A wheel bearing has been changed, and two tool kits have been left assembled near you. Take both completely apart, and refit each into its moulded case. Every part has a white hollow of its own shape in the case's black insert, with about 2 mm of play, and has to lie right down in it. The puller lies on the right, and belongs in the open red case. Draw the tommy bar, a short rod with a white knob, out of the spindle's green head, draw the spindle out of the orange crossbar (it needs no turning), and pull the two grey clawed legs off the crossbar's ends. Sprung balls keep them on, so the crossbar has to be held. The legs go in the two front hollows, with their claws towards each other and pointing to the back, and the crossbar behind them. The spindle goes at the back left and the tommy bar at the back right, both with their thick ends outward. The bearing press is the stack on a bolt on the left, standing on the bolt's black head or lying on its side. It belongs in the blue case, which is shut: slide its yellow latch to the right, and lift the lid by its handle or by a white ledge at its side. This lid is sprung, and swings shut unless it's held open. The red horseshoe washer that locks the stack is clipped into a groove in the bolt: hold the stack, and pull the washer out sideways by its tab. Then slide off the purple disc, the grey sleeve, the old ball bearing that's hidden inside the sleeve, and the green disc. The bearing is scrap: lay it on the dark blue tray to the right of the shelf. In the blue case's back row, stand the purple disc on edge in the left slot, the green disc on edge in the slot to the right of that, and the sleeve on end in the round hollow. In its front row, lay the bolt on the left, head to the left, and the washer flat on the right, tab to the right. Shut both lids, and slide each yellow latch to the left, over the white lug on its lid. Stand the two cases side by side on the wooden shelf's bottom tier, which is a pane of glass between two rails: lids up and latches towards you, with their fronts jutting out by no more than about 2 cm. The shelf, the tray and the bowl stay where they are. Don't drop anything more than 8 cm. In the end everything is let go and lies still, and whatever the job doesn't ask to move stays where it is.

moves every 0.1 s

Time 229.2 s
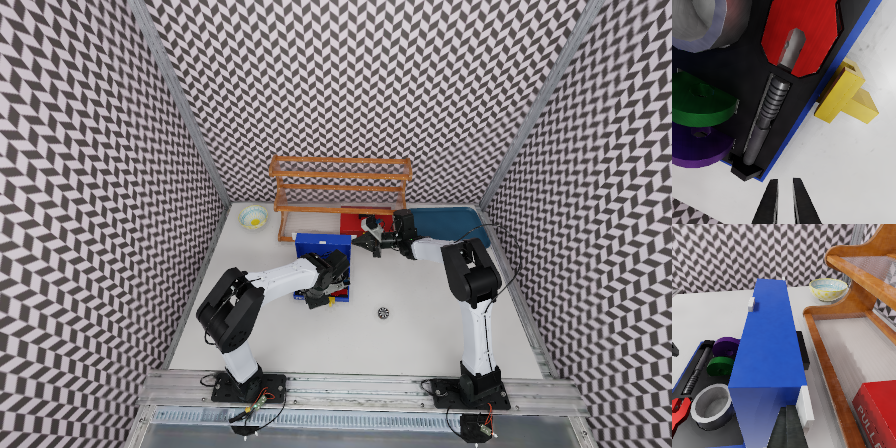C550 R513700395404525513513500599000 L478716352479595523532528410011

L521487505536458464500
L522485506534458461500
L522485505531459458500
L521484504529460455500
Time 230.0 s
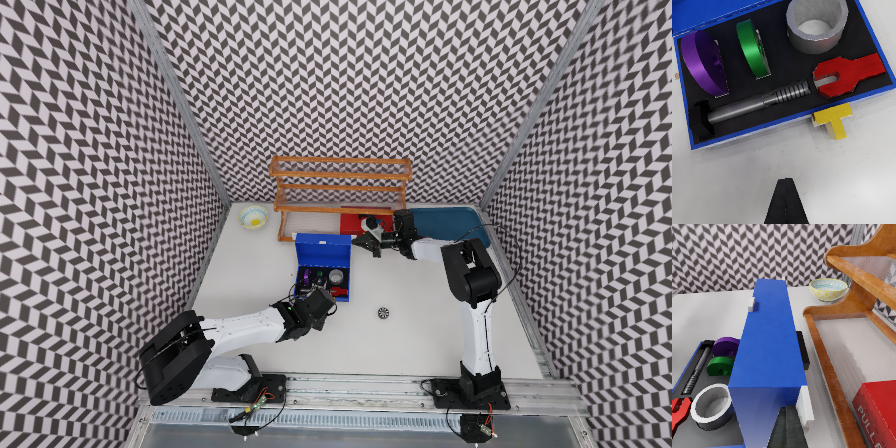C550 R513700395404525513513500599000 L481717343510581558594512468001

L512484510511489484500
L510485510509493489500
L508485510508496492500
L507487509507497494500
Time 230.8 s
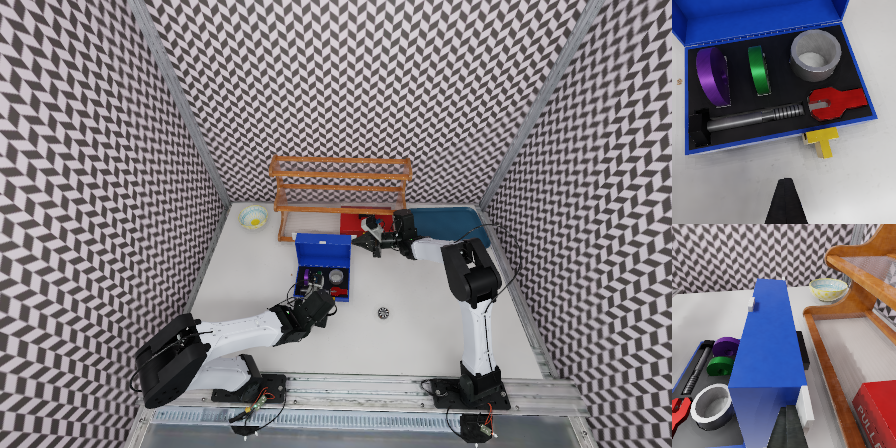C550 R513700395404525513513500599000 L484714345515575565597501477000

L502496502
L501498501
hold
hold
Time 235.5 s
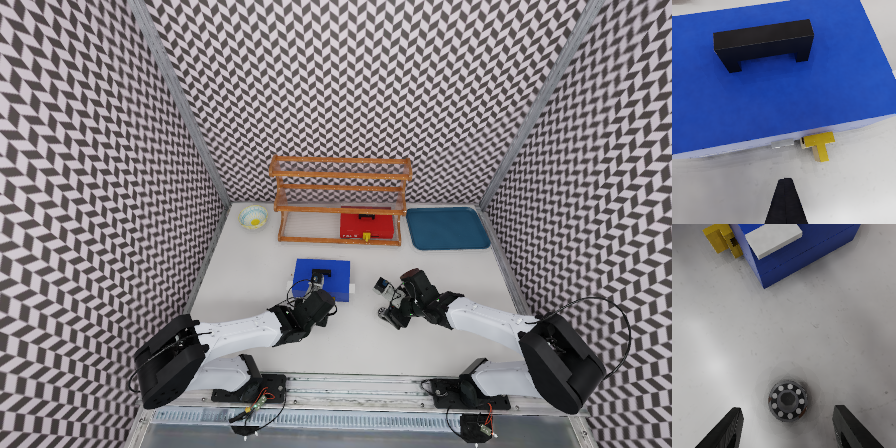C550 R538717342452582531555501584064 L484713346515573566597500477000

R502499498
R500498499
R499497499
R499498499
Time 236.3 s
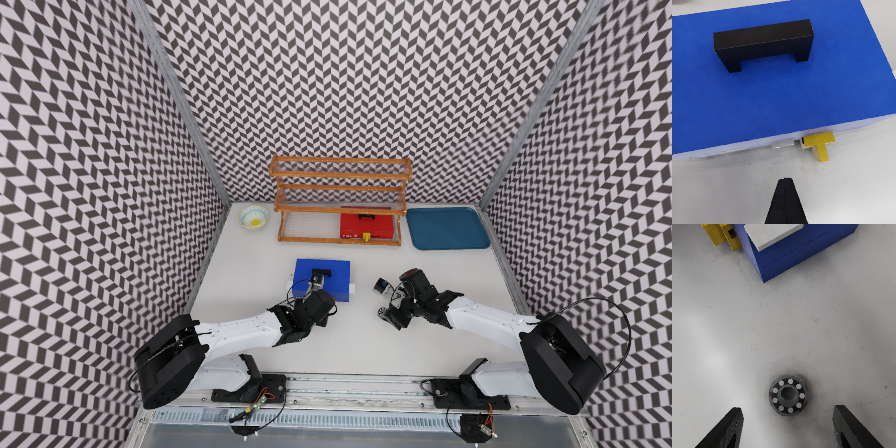C550 R539717341454583530555500584064 L484713346515573566597500477000

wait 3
R499506501 L507501501500497500500
R498512502501500501500 L515502502501493500500
R497519502 L530501505504487499500
R498527500 L540495511508481496500
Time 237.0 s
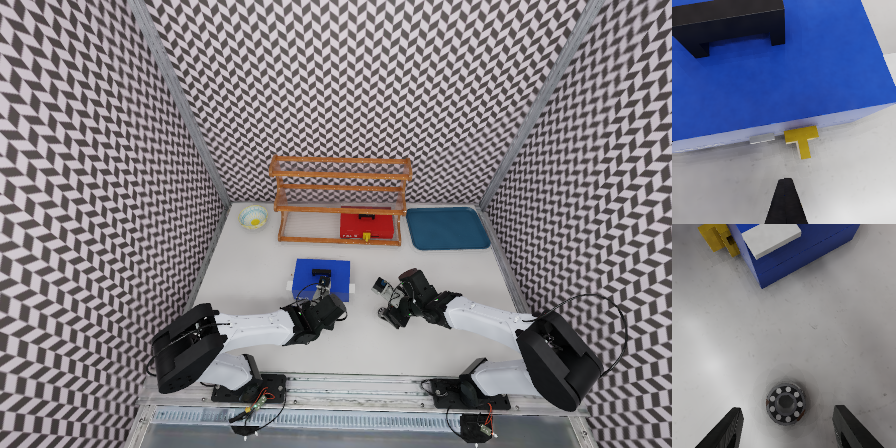C550 R538719343453582532555499584064 L491716344512575565598502480000

R500528498 L535492512509482496500
R500524499 L523492511509485497500
R499519500 L507501511507489498500
R499518500 L501512511506492499500
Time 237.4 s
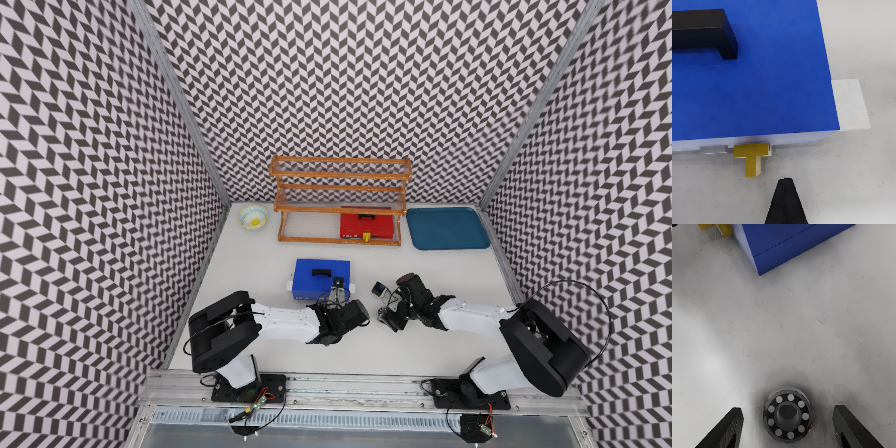C550 R537724343453582531554499584064 L500717345507572569599501489000

R501515499 L498518510504494499500
R502512498 L497520509504495499500
R503509497 L495513507504496499500
R503509497 L495505507504496499500
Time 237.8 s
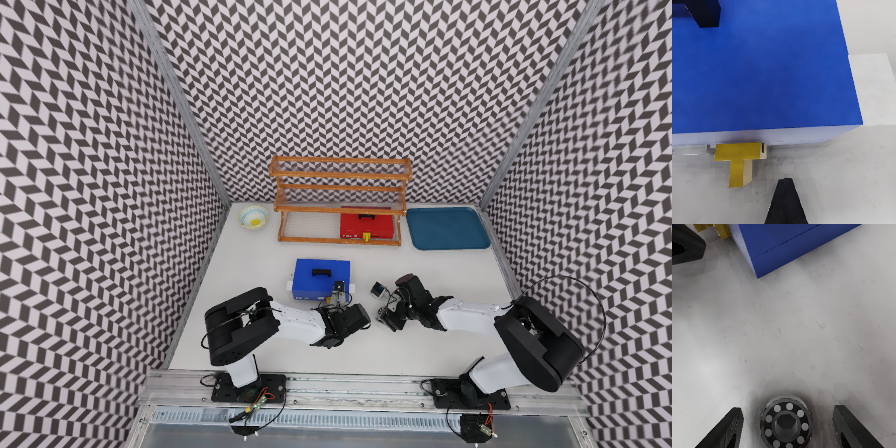C550 R537725343452581532554499584064 L501724346506571570600501491000

R504510496 L488498507504497499500
R504510495497501498500 L480497507503497500500
R504509496497501498500 L469497507503497501500
R503506497 L467494507503497500500
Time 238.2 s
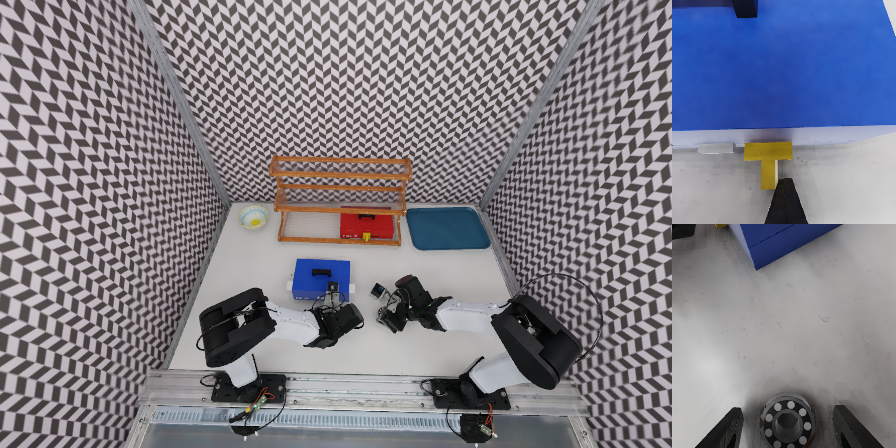C550 R537727343453582531555499584064 L495725347505571571600500493000

R502504498 L471493507503499500500
R501502499 L475495506
L484496505
L492496504
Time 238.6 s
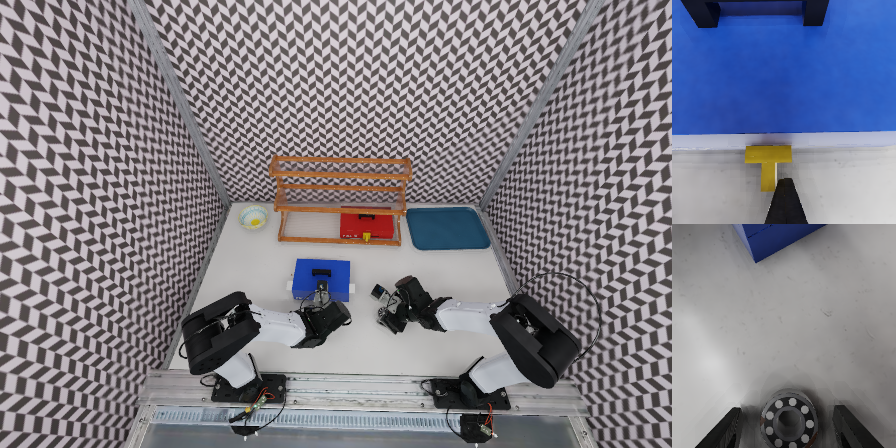C550 R538728342453583531555500584064 L488724347505570571600500493000

L497497504
L497497504
L496497504
L496497503
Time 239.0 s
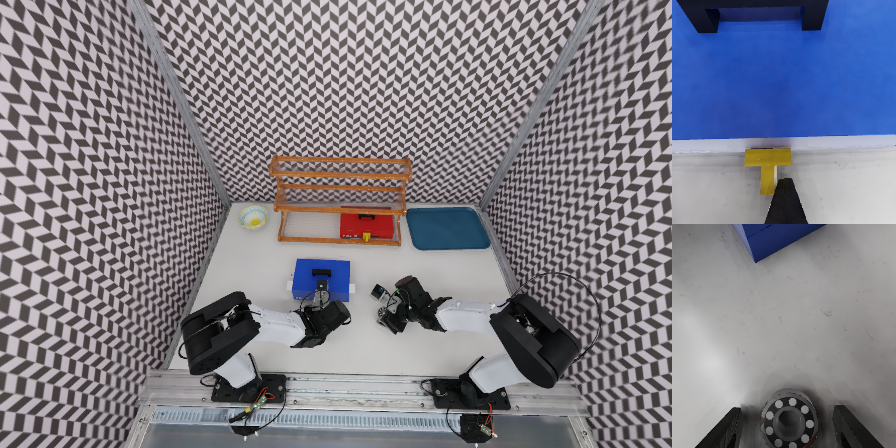C550 R538728342453583531555500584064 L488724348505570572600500493000

L497498502
L497498501
L498499501
L498500501
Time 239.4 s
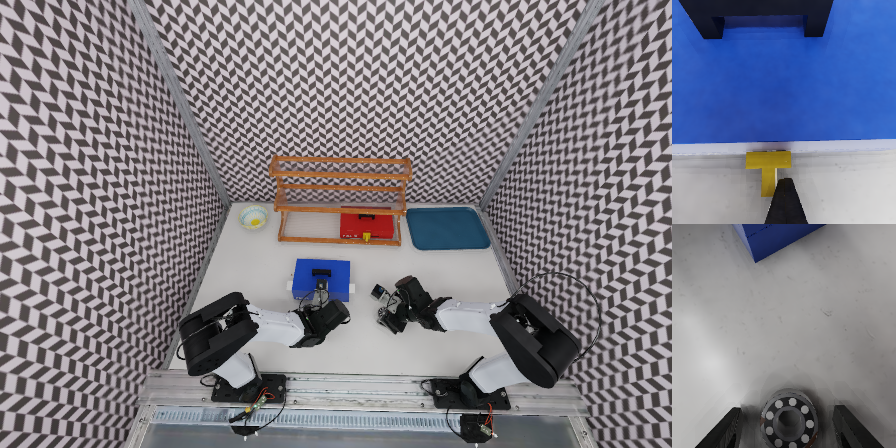C550 R538728342453583531555500584064 L488723348505569572600500493000

hold
hold
hold
L498501500
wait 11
R500500500501500500460 L499492498
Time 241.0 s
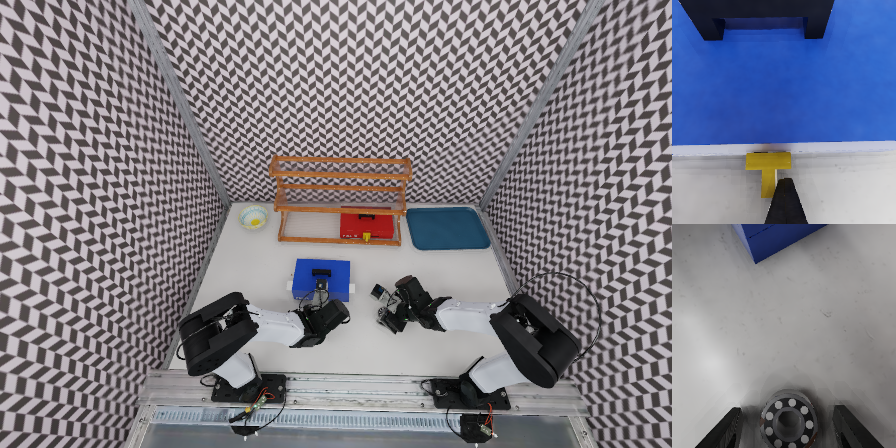C550 R538728342453583531555500584064 L488723348505569572600500493000

R500500500501499500460 L500484496499499502500
R500500500500499500479 L499460500500499502514
R500500499500499501490 L500438505501500502510
R500492499500500500490 L501425514504500500522
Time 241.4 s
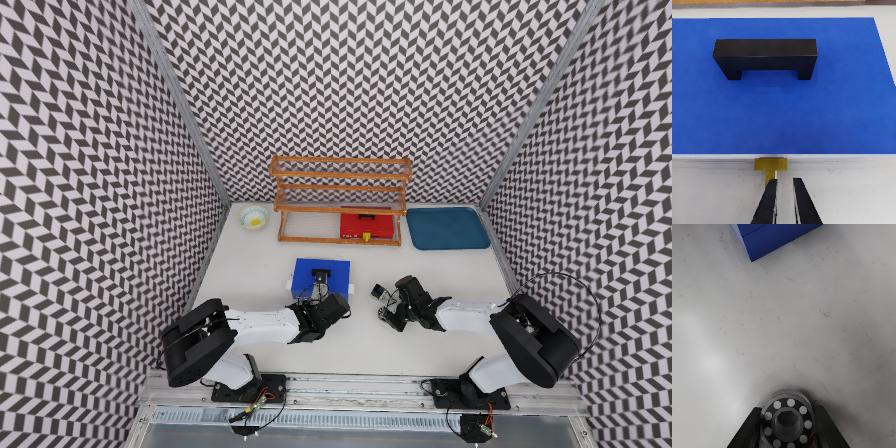C550 R538728342454583531555500584035 L488710350504568573600500494014

R501484498499500500490 L500426518505501500513
R503477501 L500442519505502501522
R503470506501501501490 L501454519505503501515
R513475521502505502490 L502465519506504500523
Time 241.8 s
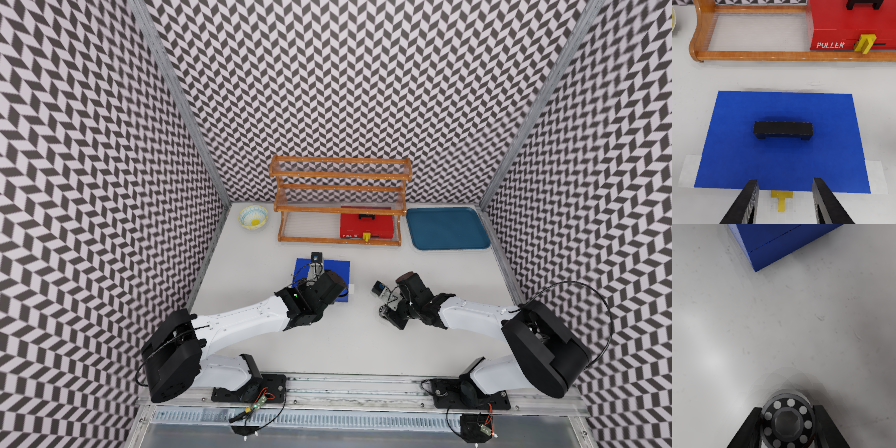C550 R538722343454584531556500583035 L486694357502563578600501497042

R524484533501508501490 L505468521507504499516
R535491545501511501490 L509473524510504497523
R537493551500510501490 L513475527512504494515
R537493553501510502490 L515489529514504493522
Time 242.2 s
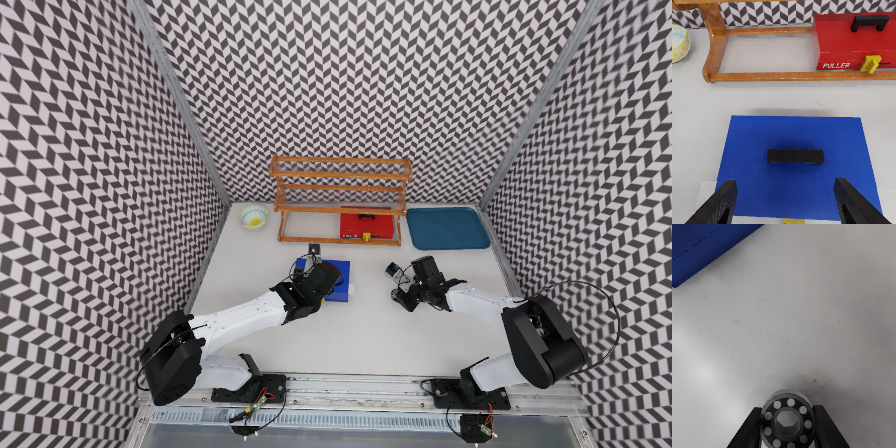C550 R551720358461584538569500573036 L484690363501558582600503497072

R536492554501509502490 L515506529513503493514
R535492553502509502490 L513518521510503496512
R535492553501510502490 L513516516508504496505
R536492553501510502490 L515500511507504495500
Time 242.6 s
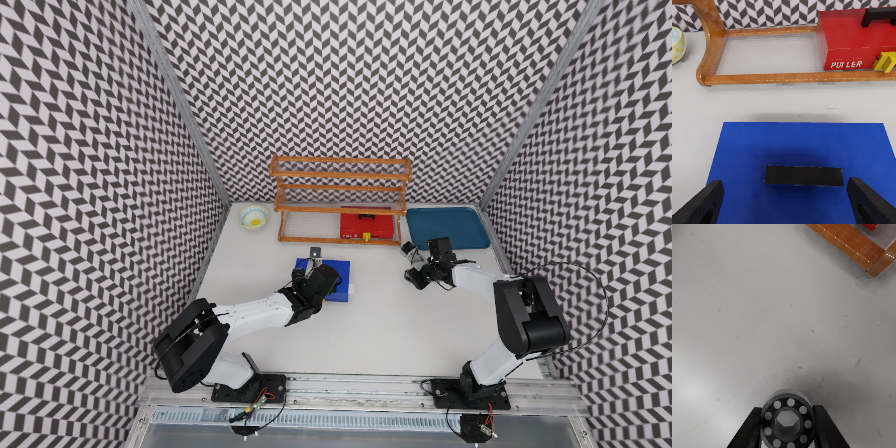C550 R565719376467584544579499561036 L483699368499554584600505497087

R537492554501511502490 L515490509506504494500
R537493554501511502490 L515487506505503494500
R538494553500512502490 L513489505504503495500
R538495553500512502490 L512490504503503495500
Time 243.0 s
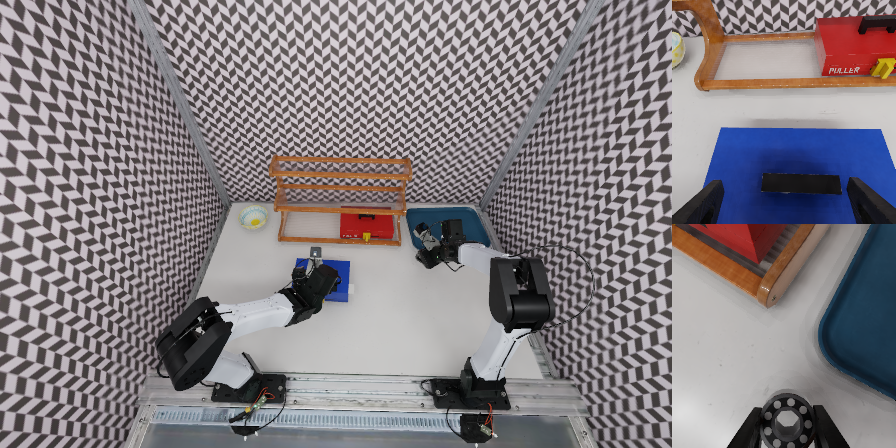C550 R579718395474583549587498549036 L483699369500552585600504497087

R540495553500513502490 L512491503503503495500
R541496552499514502490 L512491503503503495500
R542496552499515502490 L512492503502503496500
R541496548498515501490 L510494502501503497500
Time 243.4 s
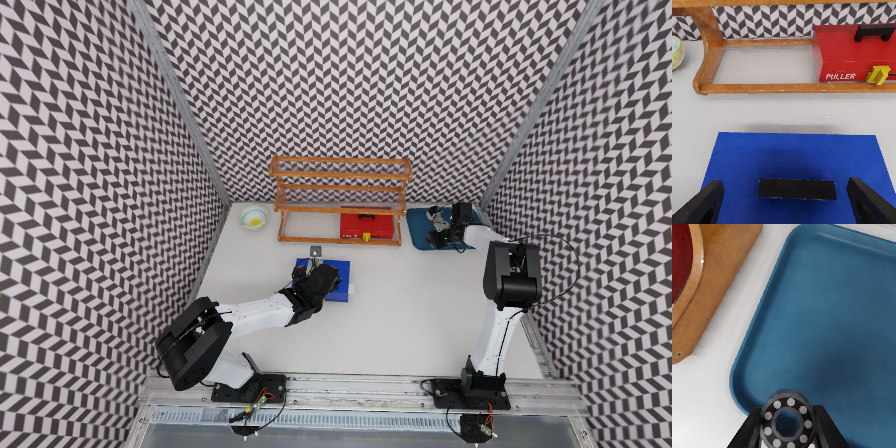C550 R592716414480582553593499537036 L484698369501551586600502497087

R539497545498515501490 L508496501501503497500
R529506531498512501490 L507496501500502498500
R521514519498509501490 L505497501
R512526506497506501490 L504498501
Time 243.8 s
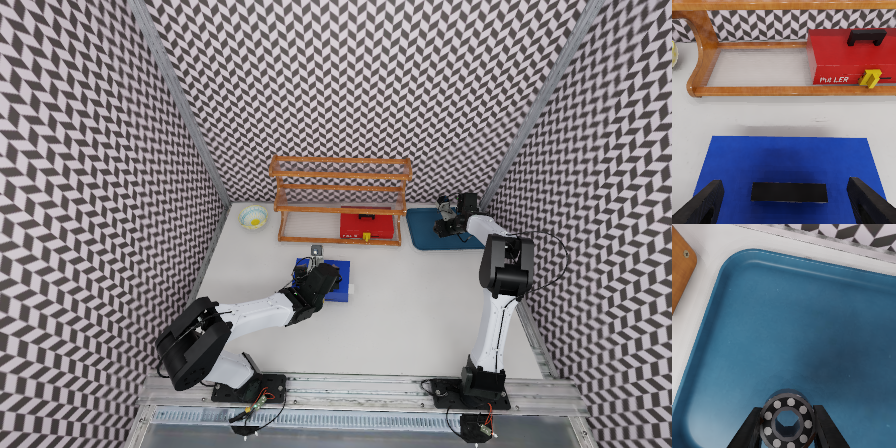C550 R601718424486583555596499527036 L486696370504550587600500496087

R506530503498504501490 L502500500
R505524504 L500502499
R504517504 L500502498
R504509504 L499502499
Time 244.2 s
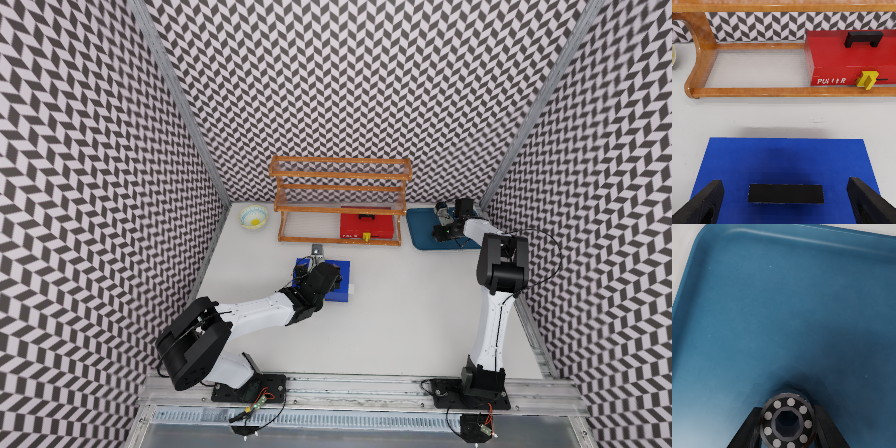C550 R601725424486584552597500525036 L486696370504550587600500495087

R504505503 L499502499
R504503503
R504503502
R504504501
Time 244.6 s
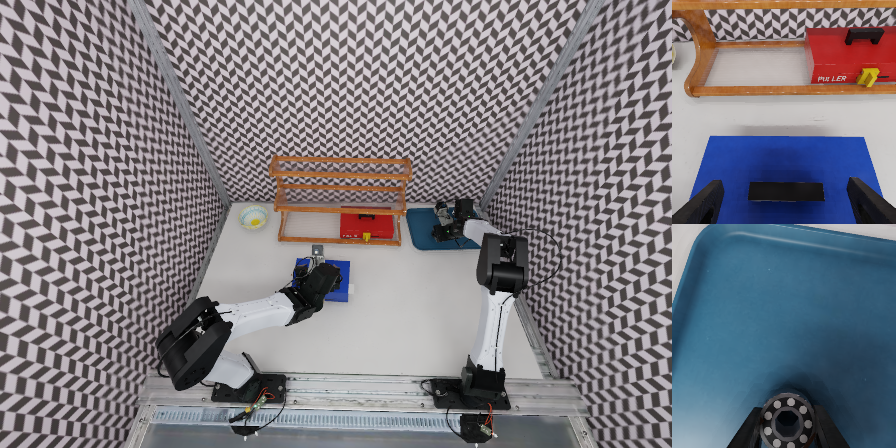C550 R601725424486583554597500525036 L486697370504551586600501495087

R504504501
R503504500
R503503500
R502502500
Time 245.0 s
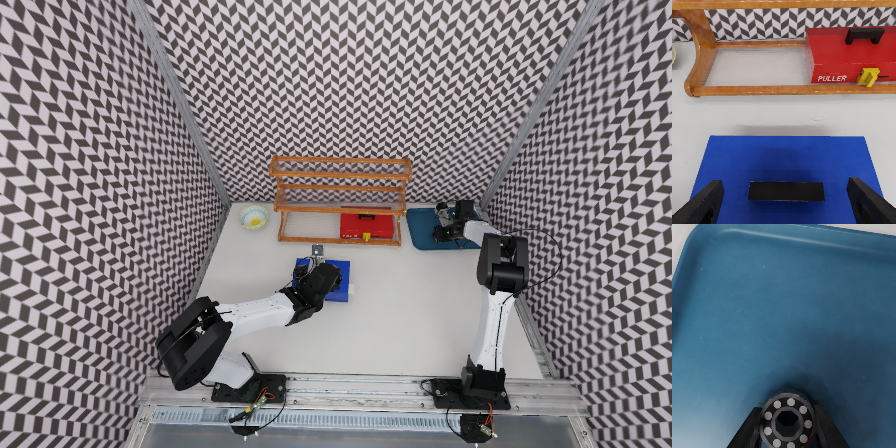C550 R602726424487583554597500524036 L486697370504551586600501495087

hold
hold
hold
hold
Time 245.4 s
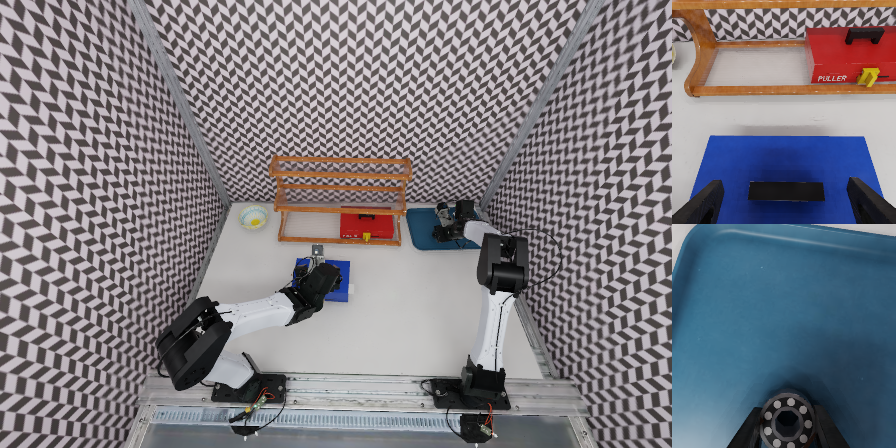C550 R602727425487583554597500523036 L486697370504551586600501495087

R499500500500500500530 L500505501501500500500
R499500500500500500530 L500511503501501499500
R499500500499500500519 L500517504
L499522502
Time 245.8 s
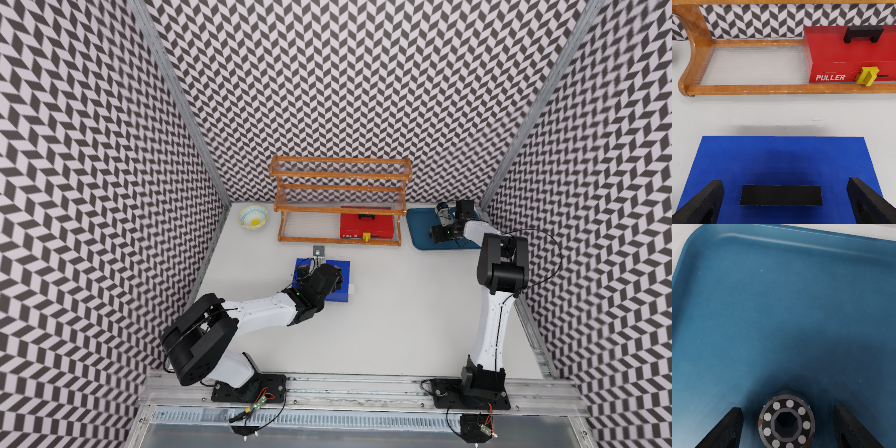C550 R603726425487582555597500523064 L487699370505550586600500495087

R500492497 L498521502
R500483495 L498518502501501500500
R501467491 L498514502
R503449490 L498513502
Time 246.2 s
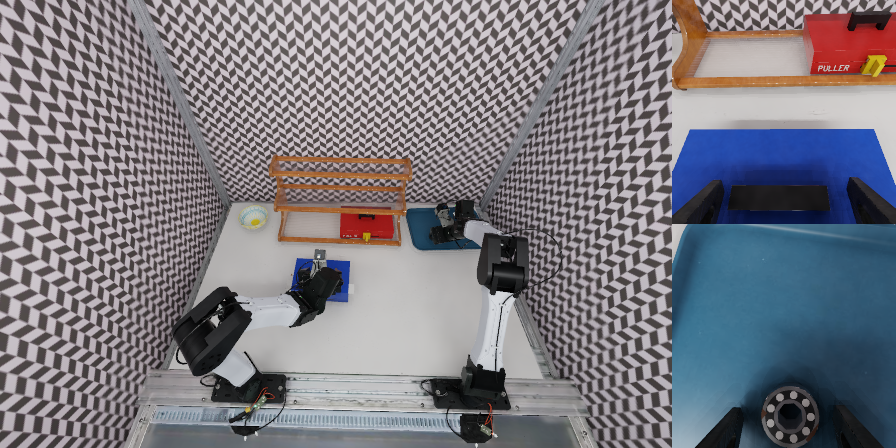C550 R602726423486584552597501523064 L487705371505550586600500494087

R505433485 L497510501
R506421483503500500500 L496506500
R505429486504499500500 L496504499
R503443489503499500500 L496504498
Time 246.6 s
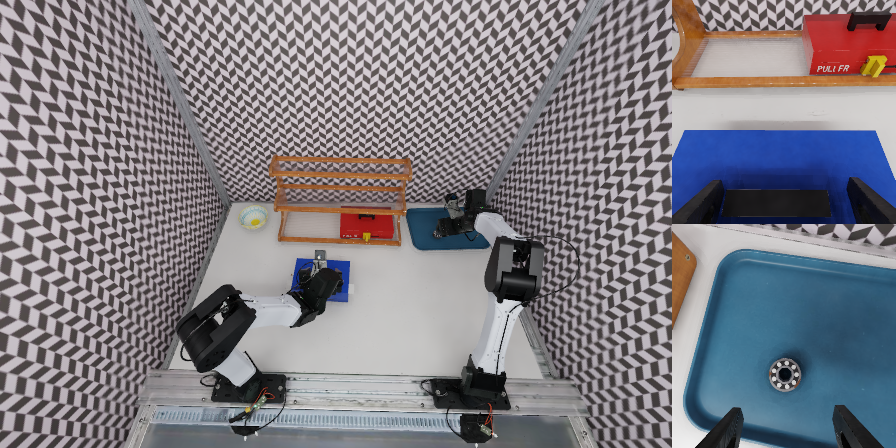C550 R605708419488583554598500521064 L488706372505549587600500494087

R500465492 L495505498
R498480493 L495506497
R497484494 L496504498
R498483497502497500500 L498501499
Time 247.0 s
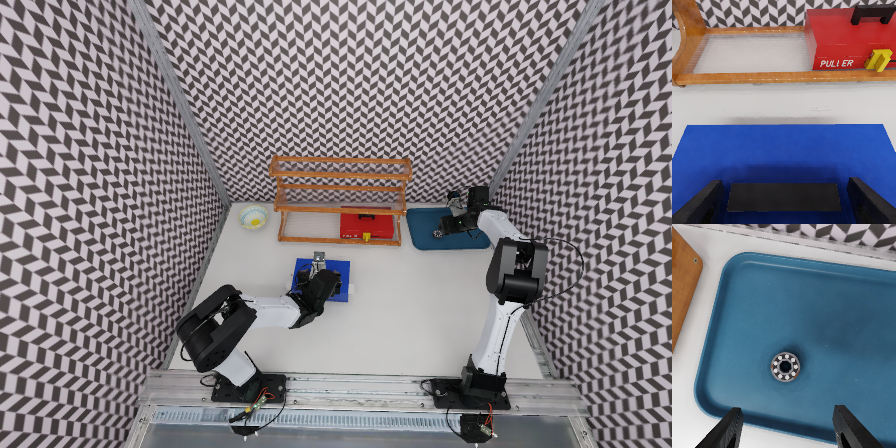C550 R605706418488584553598501521064 L487707371505550586600501494087

R498482498503497500500
R498481499503497500500
R498481499503498500500
R498484501503498500500
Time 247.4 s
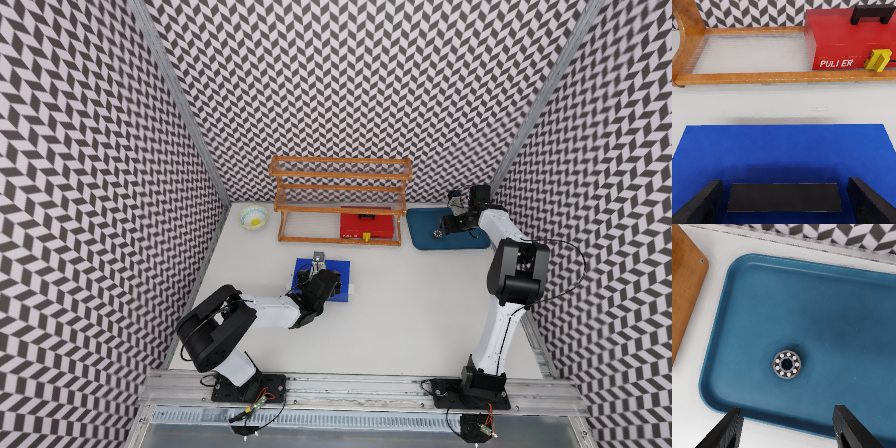C550 R604703417487584553597501523064 L486707371506550586600500493087

R499489501
R499497501
R500503500
R500503500
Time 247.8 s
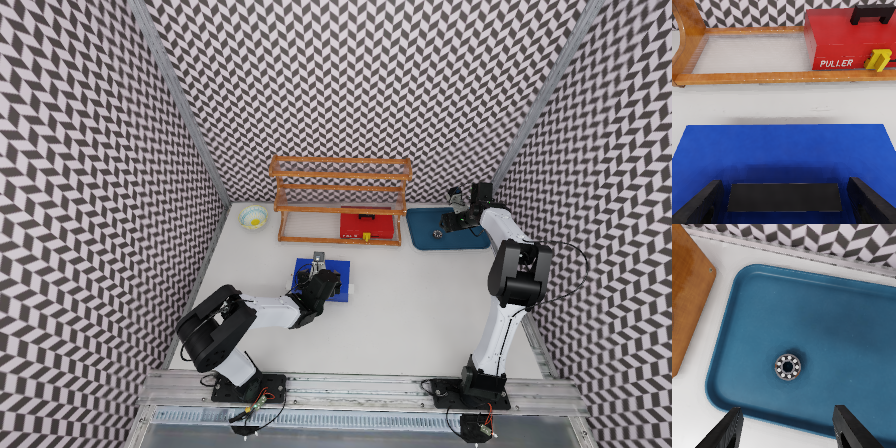C550 R604701418486583555597500524064 L486707371506550586600500493087

R500503500
R501503500
R500503500
R500503500
R500503500
R500503500
R500503500
R500503500
R500503500
R500502500
R500502500
R500503500
R500502500
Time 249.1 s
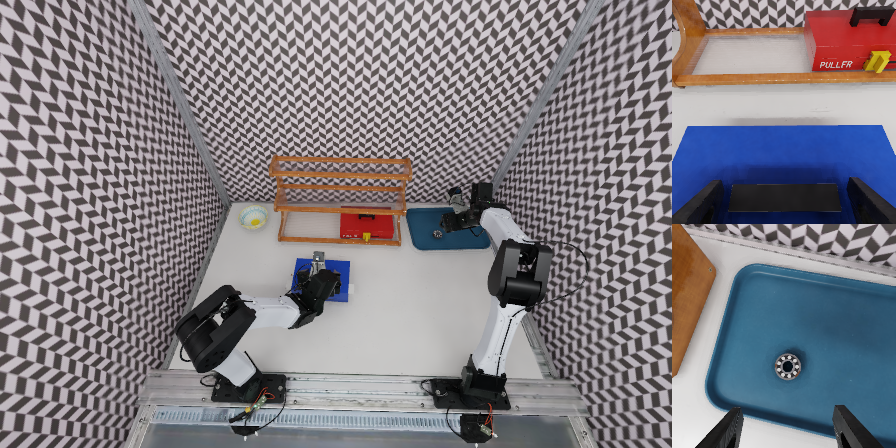C550 R604701418486583555597500524064 L486707371506550587600500493087

R500502500 L500501500500500500465
R500502500 L500500500500500500465
R500502500 L500500500500500500482
R500502500 L501500500500501500490
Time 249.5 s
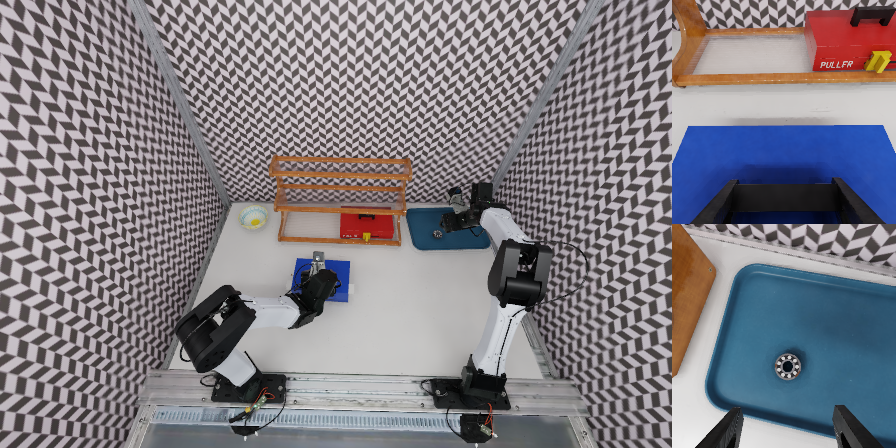C550 R604701418486583555597500524064 L486707371505550587600500494064

R500502500 L501500500500501500489
R501502500 L501500500500501500489
R500502500
R500502500
R500502500 L500493500
R500502500 L501486500
R500502500 L500477499499500501490
R500502500 L499467499499499502490
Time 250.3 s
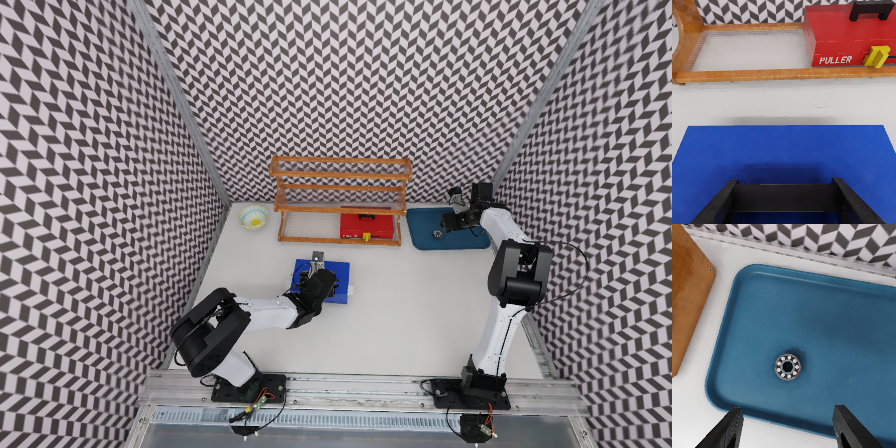C550 R604701418486583555597500524064 L486706370507553585600500492064

R500502500 L501460503502499501490
R500502500 L504454508505498499490
L506456512508498498490
L507458514510498497490
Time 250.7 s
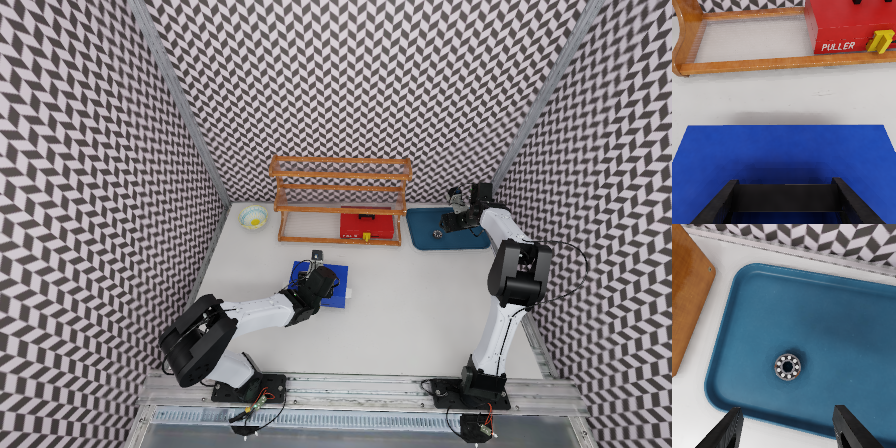C550 R604701418486583554597500524064 L484705367506559581600503491064

L508459515512497496490
L508459516512497496490
L507459516512497496490
L507459517512497496490
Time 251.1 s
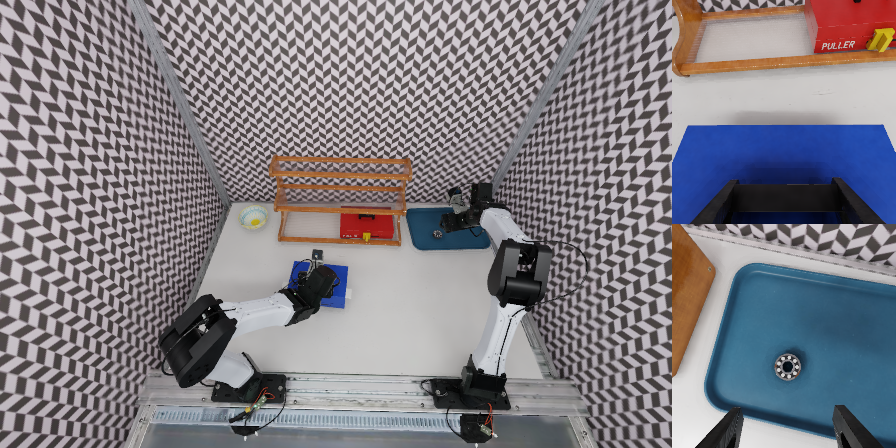C550 R604701418486583554597500524064 L484705367505560580599504490064

L507460516512497495490
L506462516513496494490
L506464516513496493490
L506467515512496492490
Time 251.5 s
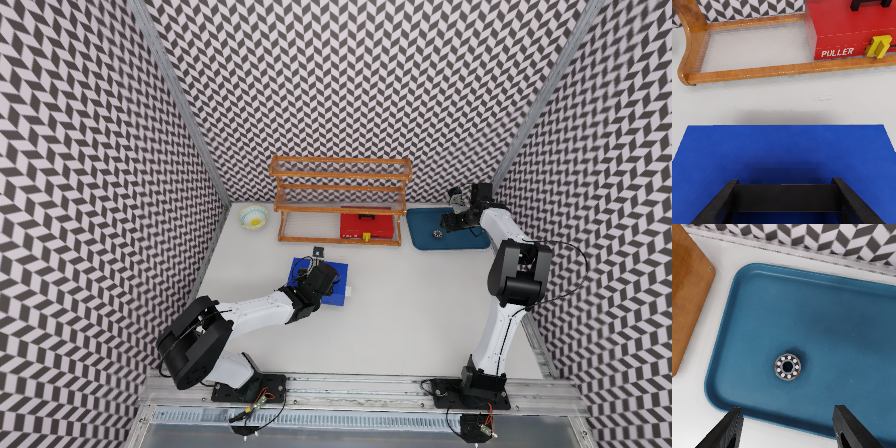C550 R604701418486583554597500524064 L484701368504558582599507490064

L506474513510496492490
L506482509508498493490
L505489506506499494490
L505494504504499495490
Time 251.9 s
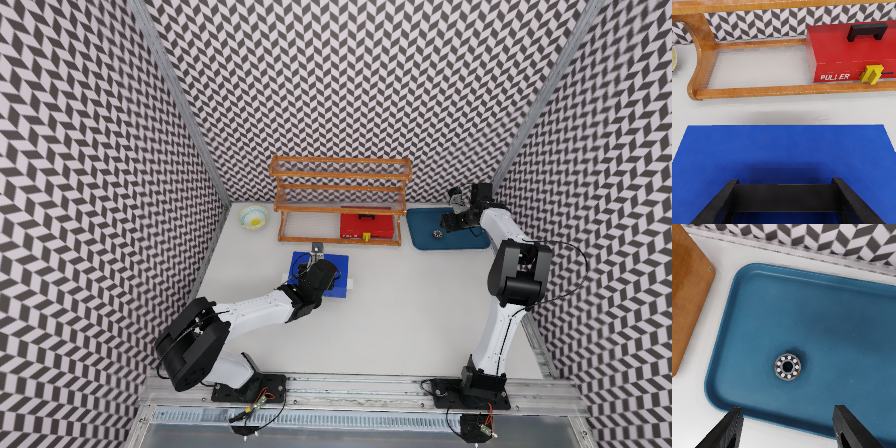C550 R604701418486583554597500524064 L485696371504552585600503493064

L504497502502500496490
L503499501
hold
L501503499
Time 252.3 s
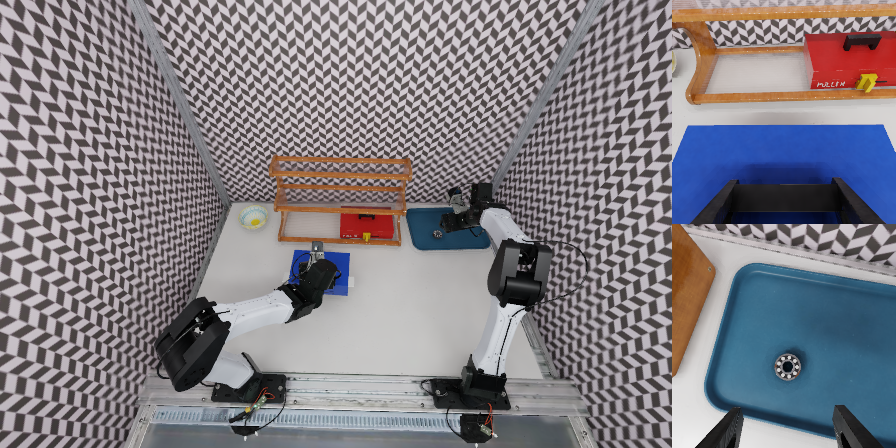C550 R604701418486583554597500524064 L486694372505550587600501494064

L501503499
L500503499
L500503499
L500503499
L495502507
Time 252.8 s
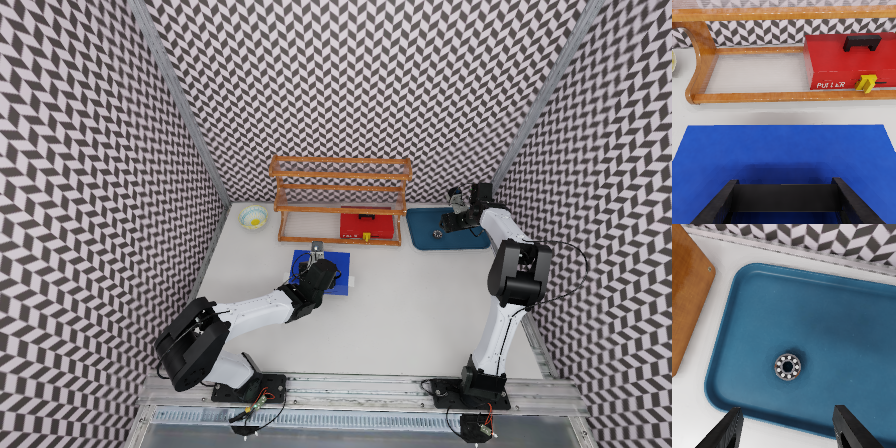C550 R604701418486583554597500524064 L486694372505550587600501494064

L490500515498500500490
L482497531
L474494545497501501490
L474490555498502501490
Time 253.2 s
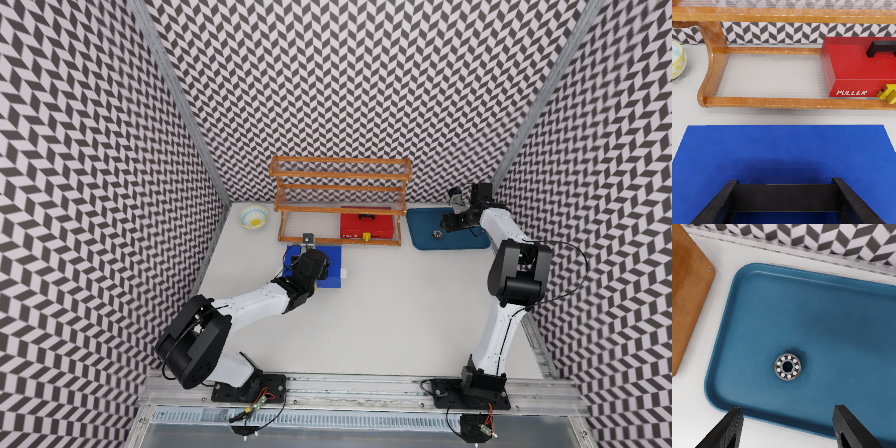C550 R604701418486583554597500524064 L479695378502552585600499498064

L478487557499505500490
L489488545500507500490
L497491533501508499490
L506494519501508499490
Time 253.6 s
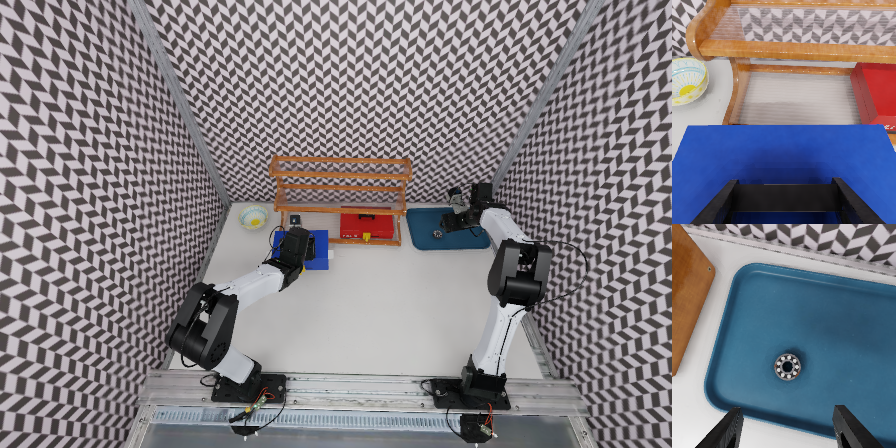C550 R604701418486583554597500524064 L468692394497553585600501503064

L512496511500508499490
L514495508501508498490
L512493509501507498490
L511493509501506498490
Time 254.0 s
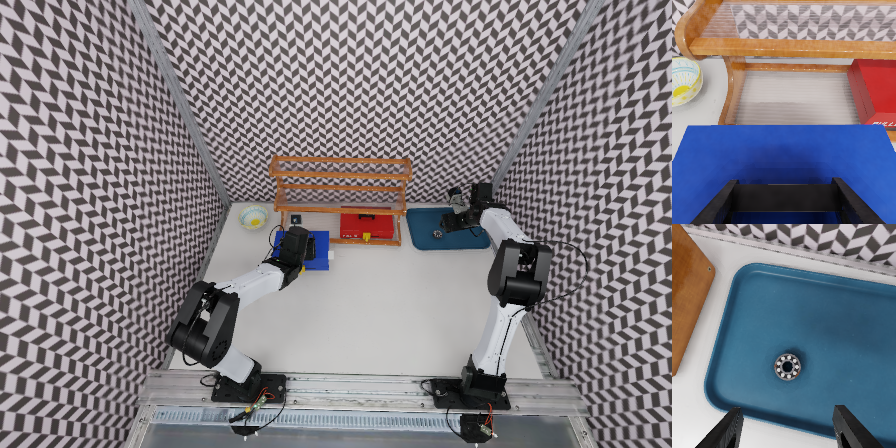C550 R604701418486583554597500524064 L469693394500554584600501500064

L511493508501506498490
L510494507501505499490
L506496504501503499490
L503499502
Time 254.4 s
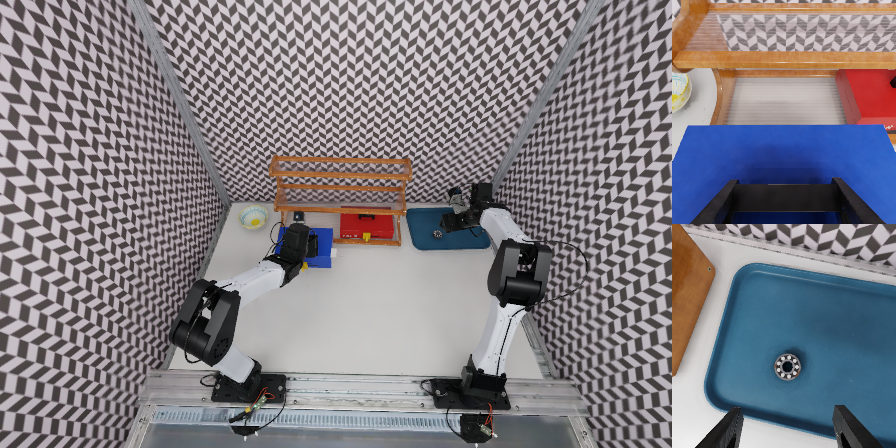C550 R604701418486583554597500524064 L472691396504553585600499495064

hold
hold
hold
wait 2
L500499507
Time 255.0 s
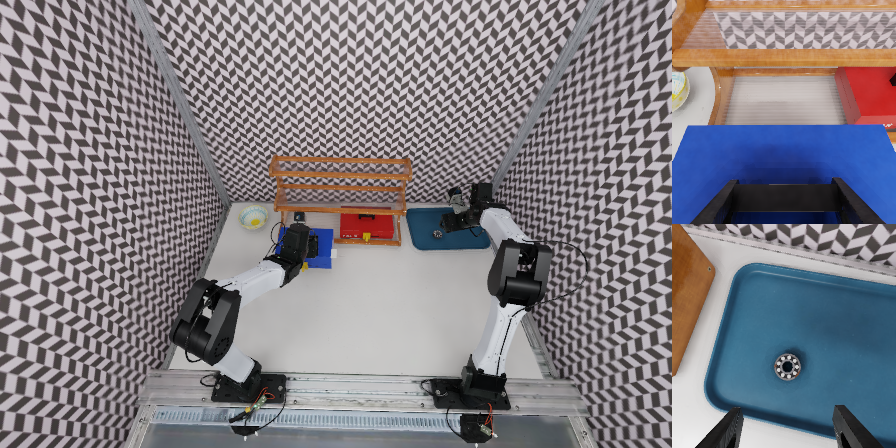C550 R604701418486583554597500524064 L472692396504553584600500495064

L500499514
L501499525
L500497532502499500490
L500495535
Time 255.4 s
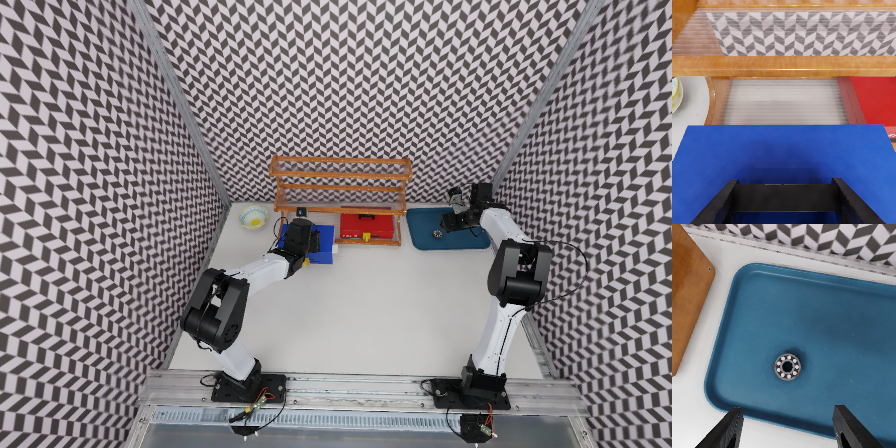C550 R604701418486583554597500524064 L473693401504554584600500495064

L500494534502499501490
L500495533
L500496532
L499499530
